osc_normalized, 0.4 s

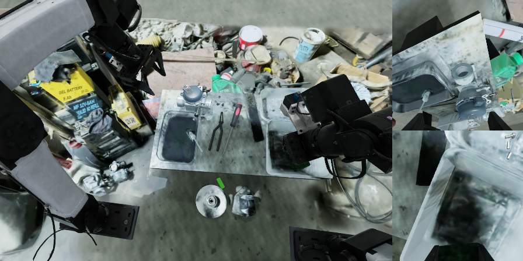R 233 -192 82, 23 10 -97, 40 -91 0, 37. L 371 185 130, -2 -38 -93, 93 -35 12, 65. Camera 57 3 562, 38 11 -92, 12 -99 -7

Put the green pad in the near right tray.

[0.027, -0.156, -0.241, 0.002, -0.003, -0.094, 1.00, 0.000, 0.000, 0.000, 0.000, 0.000, 0.000, -0.38]
